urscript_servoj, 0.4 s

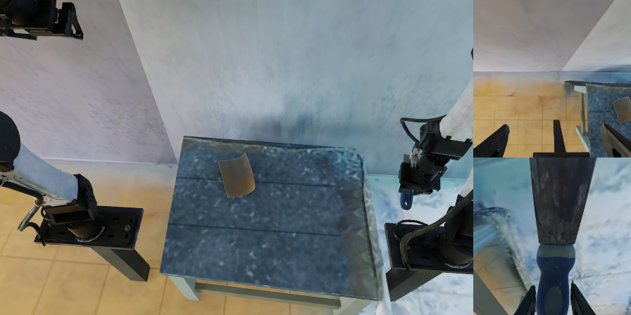R joints -9 139 42 8 0 3, 252 -418 212, 2 0 -100, -20 -98 0, 33. L joints 12 78 98 -84 7 11, 279 421 716, 47 -2 -88, -1 -100 2, 92. Camera -257 -3 1119, 55 9 -83, 9 -99 -5
servoj([-0.1530, 2.4300, 0.7377, 0.1321, 0.0040, 0.0481]) # right
rq_move(164) # right
servoj([0.2139, 1.3599, 1.7159, -1.4617, 0.1266, 0.1936]) # left
rq_move(0) # left

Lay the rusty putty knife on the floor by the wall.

servoj([-0.1529, 2.7678, 0.8765, 0.2942, 0.0126, 0.0378]) # right
rq_move(255) # right
